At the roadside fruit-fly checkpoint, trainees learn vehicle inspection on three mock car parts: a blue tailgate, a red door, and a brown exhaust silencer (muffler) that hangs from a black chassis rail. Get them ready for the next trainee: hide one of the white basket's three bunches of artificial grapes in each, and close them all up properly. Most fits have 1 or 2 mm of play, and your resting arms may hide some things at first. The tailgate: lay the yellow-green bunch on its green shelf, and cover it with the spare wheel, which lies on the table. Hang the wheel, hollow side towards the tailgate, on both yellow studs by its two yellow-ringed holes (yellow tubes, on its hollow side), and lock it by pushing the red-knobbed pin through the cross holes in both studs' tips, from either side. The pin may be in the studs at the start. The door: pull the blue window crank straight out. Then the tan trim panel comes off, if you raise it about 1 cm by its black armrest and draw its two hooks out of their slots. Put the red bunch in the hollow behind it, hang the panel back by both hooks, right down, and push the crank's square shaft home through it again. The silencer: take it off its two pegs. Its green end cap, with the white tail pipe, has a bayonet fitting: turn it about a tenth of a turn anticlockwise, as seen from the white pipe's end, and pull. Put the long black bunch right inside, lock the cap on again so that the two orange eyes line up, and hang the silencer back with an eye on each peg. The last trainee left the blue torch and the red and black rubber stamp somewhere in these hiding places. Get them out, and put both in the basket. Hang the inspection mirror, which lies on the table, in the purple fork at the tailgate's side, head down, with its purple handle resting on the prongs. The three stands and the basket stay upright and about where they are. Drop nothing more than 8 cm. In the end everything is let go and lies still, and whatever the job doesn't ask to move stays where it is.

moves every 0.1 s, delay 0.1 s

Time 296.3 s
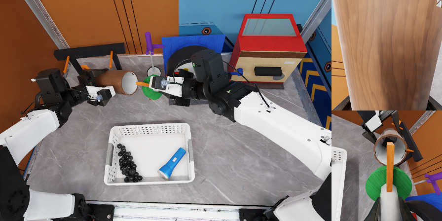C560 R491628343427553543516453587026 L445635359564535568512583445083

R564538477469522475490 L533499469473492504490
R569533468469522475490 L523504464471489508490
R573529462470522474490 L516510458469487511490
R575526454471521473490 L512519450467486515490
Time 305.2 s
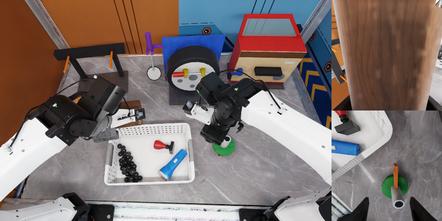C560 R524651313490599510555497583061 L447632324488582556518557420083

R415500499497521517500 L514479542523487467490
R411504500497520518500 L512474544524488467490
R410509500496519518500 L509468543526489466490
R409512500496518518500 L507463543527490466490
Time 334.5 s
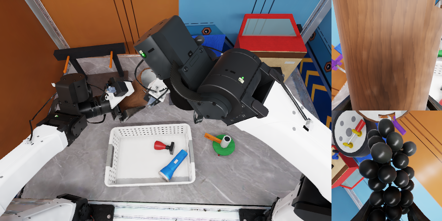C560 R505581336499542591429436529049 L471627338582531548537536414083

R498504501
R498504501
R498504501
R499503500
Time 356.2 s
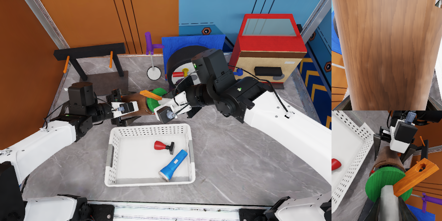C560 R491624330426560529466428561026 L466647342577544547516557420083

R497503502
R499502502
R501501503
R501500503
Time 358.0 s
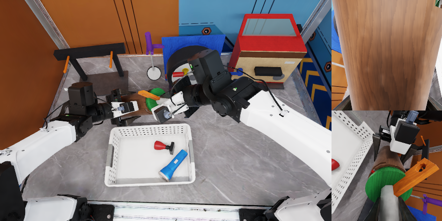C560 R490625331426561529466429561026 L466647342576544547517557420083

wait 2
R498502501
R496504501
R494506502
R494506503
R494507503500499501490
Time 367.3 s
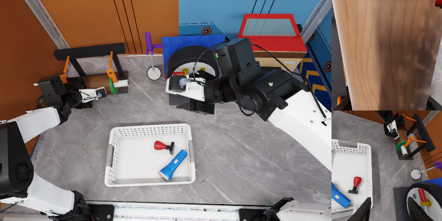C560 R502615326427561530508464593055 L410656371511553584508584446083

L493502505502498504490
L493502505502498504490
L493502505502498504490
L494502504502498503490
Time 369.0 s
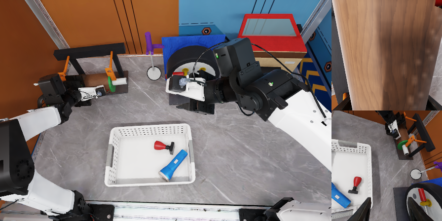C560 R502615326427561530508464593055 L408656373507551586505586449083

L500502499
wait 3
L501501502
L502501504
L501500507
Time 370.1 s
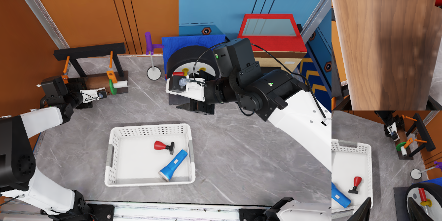C560 R502615326427561530508464593055 L408660373508554584506584445083

L500484512505500500490
L500484511505500500490
L500484510505500500490
L500484510505500500490
L500484510505500500490
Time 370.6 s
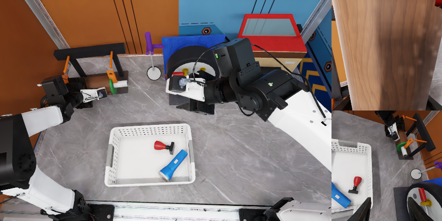C560 R502615326427561530508464593055 L407660374507554584506584446083

L500486509504500500490
L500490506503500500490
L500496502
hold
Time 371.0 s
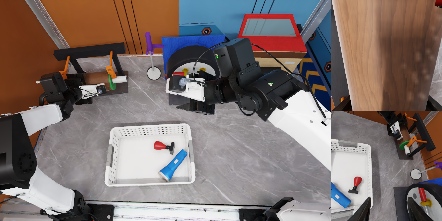C560 R502615326427561530508464593055 L407656376507550586506586449083

L501502499
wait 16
L500501501
L500501503
L500502505
L499501507
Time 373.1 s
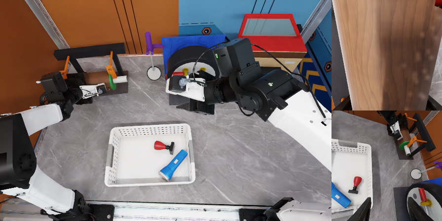C560 R502615326427561530508464593055 L408657377508551586506586449083

L498498507
L498494506
L498493506
L498493506
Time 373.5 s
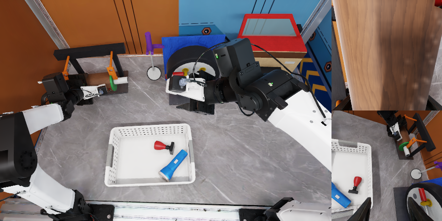C560 R502615326427561530508464593055 L408658377508552585506585448083

L499493506
L499494505
L499494504
L500494503
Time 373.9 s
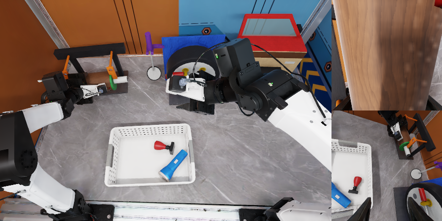C560 R502615326427561530508464593055 L407658377507552585507585447083

L500495502
L500495502
L499494499
L498493497503501500490
L498493497503501500490
L499493497503502500490
L501493497503502500490
L501493497503502500490
L501493497503502500490
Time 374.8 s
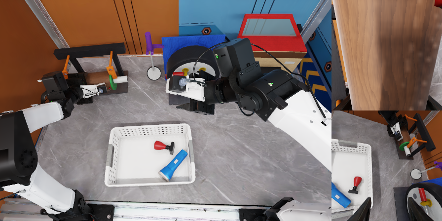C560 R502615326427561530508464593055 L407658378507552585507585447083

L501493497503502500490
L501493497503502500490
L500494497
L500495497
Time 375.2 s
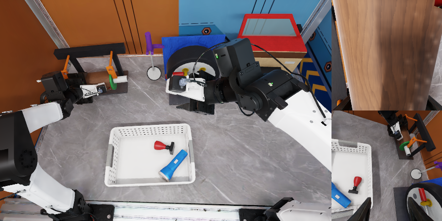C560 R502615326427561530508464593055 L407657378509550586506586450083

L500499496
L500506495
L500510495496499500490
L500511496496499500490
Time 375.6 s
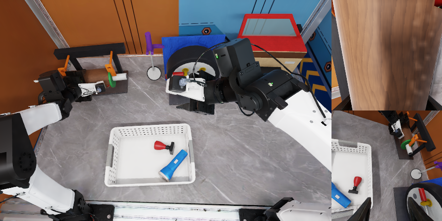C560 R502615326427561530508464593055 L408654378510547588505588453083

L499509497496499500490
L499508497497499500490
L499507498497499500490
L499507498497499500490
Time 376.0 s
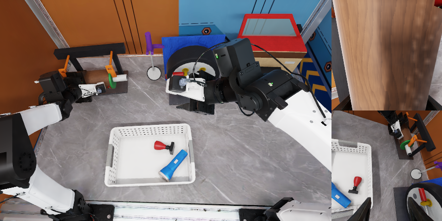C560 R502615326427561530508464593055 L408655377510548587505588452083

L499506498
L499504499
L499503500
hold
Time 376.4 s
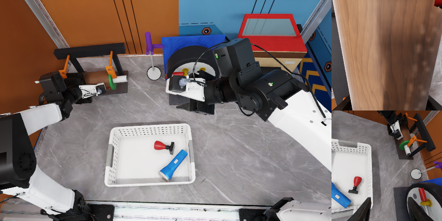C560 R502615326427561530508464593055 L408656377509550586505586450083

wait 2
L500501503
L499501504
L499501504
L500501504
L500501504
L499501504
L499500504
L499498504
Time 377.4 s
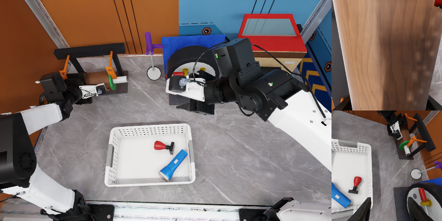C560 R502615326427561530508464593055 L407657377509550586505586449083

L500496504
L500496503
L500498501
hold
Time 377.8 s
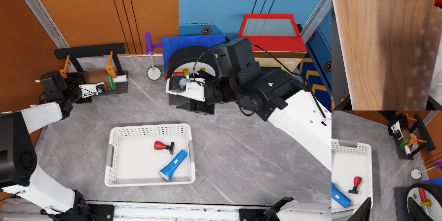C560 R502615326427561530508464593055 L407656378509550586505586450083

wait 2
L501500502
L501500504
L501500504
L500499503
hold
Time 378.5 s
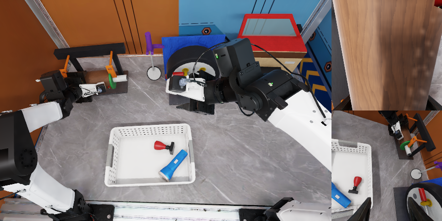C560 R502615326427561530508464593055 L407657379509550586505586450083

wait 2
L500499502
L499499503
L499499503
L500500503
hold
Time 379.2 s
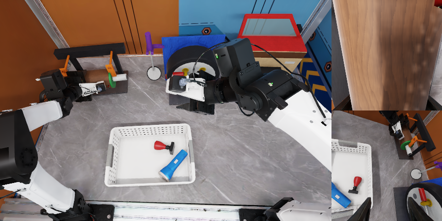C560 R502615326427561530508464593055 L407656380509550586505586450083

hold
hold
hold
L500499501
L500499503
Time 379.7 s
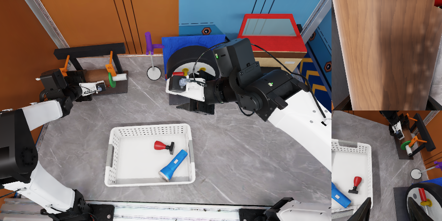C560 R502615326427561530508464593055 L407656380509550586505586450083

L500499504
L500499504
L500499503
hold
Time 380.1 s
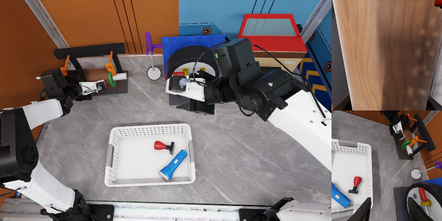C560 R502615326427561530508464593055 L407656381509550586505586450083

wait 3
L500499502
L500499504
L500499505
L500499506
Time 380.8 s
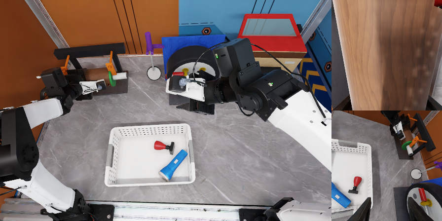C560 R502615326427561530508464593055 L406656382509550586505586450083

L500499504
L500499502
hold
hold
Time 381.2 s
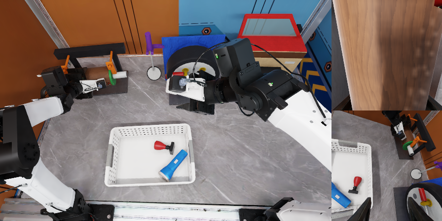C560 R502615326427561530508464593055 L406656383508550586506586450083

hold
L500499502
L500499504
L500498506
L500498507
L500498507
L499498507
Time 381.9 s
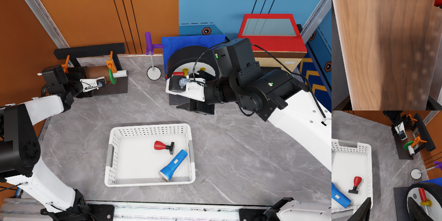C560 R502615326427561530508464593055 L406656385509550586506586449083

L499498507
L499498507
L499498505
L500498503
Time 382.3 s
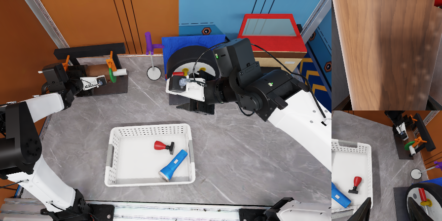C560 R502615326427561530508464593055 L406656387509550586506586449083

L500498501
hold
hold
L500498501
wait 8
L500500501
L500502501
L500504501
L500505501
L500505500
L500505499
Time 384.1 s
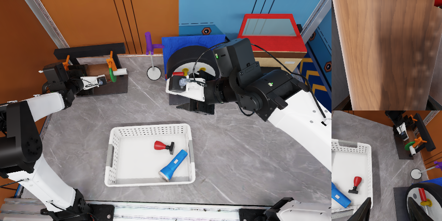C560 R502615326427561530508464593055 L406656387509550586506586450083

L499505498501500500490
L498505496
L499506495502499500490
L499506494
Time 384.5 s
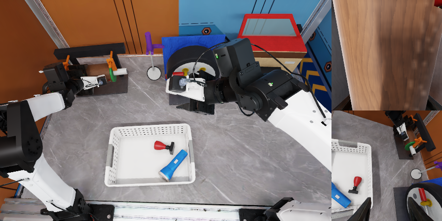C560 R502615326427561530508464593055 L406656388509549587505587451083

L499506494
L499506494
L499506494
L499506494
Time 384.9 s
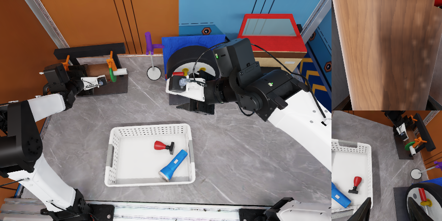C560 R502615326427561530508464593055 L406656387508547588505588452083

L499506494
L499505495
L499504496
L500504496
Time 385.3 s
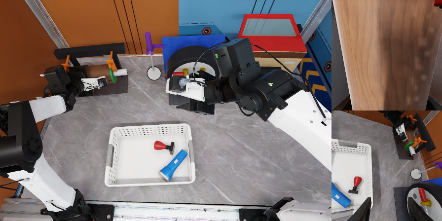C560 R502615326427561530508464593055 L406657387508546588505588453083

L500504496
L501503497
L501503497
L501503497
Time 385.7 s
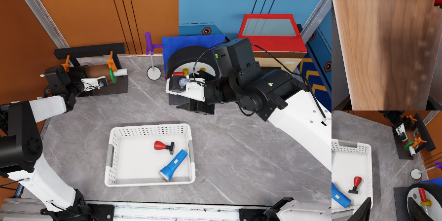C560 R502615326427561530508464593055 L406657387508546588506588453083

L500503497
L500503497
L500503498
L500502498
L500502499
L500502499
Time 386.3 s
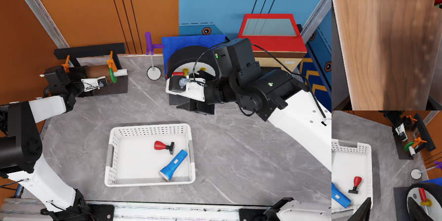C560 R502615326427561530508464593055 L406657386508547588506588452083

L500502499
L500502500
L500502500
L500502500
L500502500
L500502500
L500502500
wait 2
L500502500500501500516
L500502500500501500516
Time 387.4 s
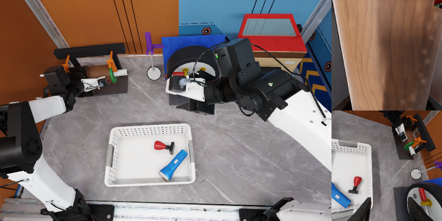C560 R502615326427561530508464593055 L406657386508547588506588452083

L501502500500501500515
L501502500
hold
hold
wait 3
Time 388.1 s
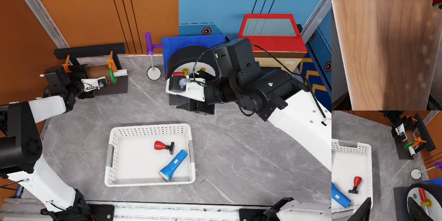C560 R502615326427561530508464593055 L407657386509547588505588452098

hold
hold
L500502500
L499502500
L499502499
L499502499
L499502499
L500502499
L500502499
L500502499
L500502500
L500502500
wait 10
L499497493
L498493487
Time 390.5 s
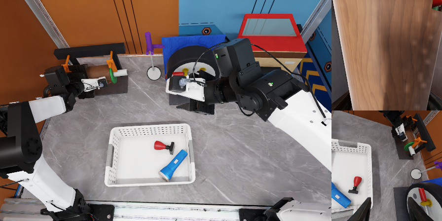C560 R502615326427561530508464593055 L407657386509547588505588452098

L498489482
L498480480
L498476477
L500476475
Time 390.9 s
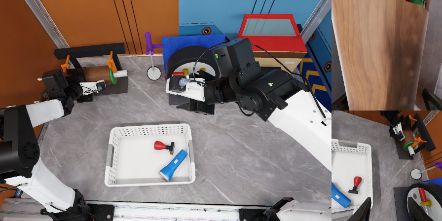C560 R502615326427561530508464593055 L405656381508548588506587452098

L500476469
L501475465
L501475462
L501475462
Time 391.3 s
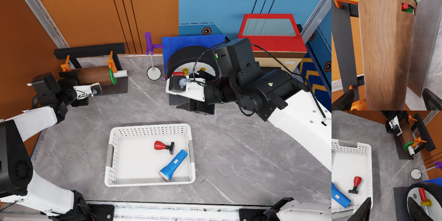C560 R502615326427561530508464593055 L404651372507547588507588453098

L503483473
L504492484499503501500
L505498493498503501500
L504501495498502501500
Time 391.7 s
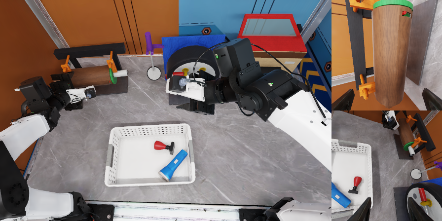C560 R502615326427561530508464593055 L404646365508546588507588454098

L503499495
L503498496
L503497497
L502496498
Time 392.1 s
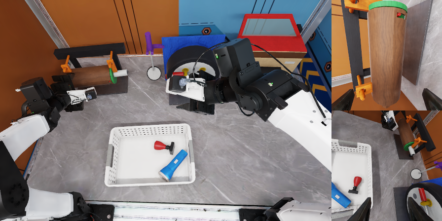C560 R502615326427561530508464593055 L404647365508548588507587452098

L502496499
L501497500
hold
hold
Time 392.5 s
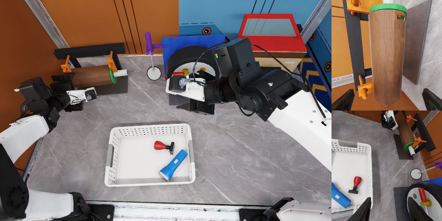C560 R502615326427561530508464593055 L404646364508547588506588452098

hold
hold
hold
hold
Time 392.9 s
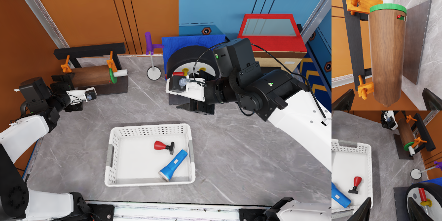C560 R502615326427561530508464593055 L404646364508547588506588452098

hold
hold
hold
hold
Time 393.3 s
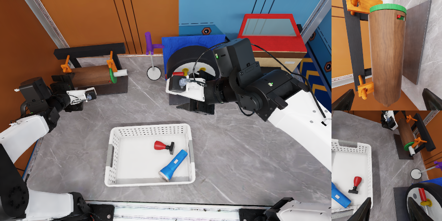C560 R502615326427561530508464593055 L404646364508547588506588452098

hold
hold
hold
hold
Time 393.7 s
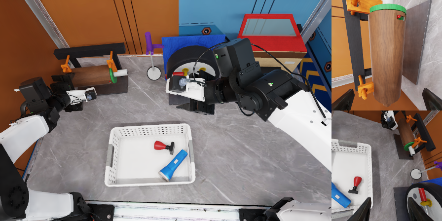C560 R502615326427561530508464593055 L404646364508547588506588452098

done
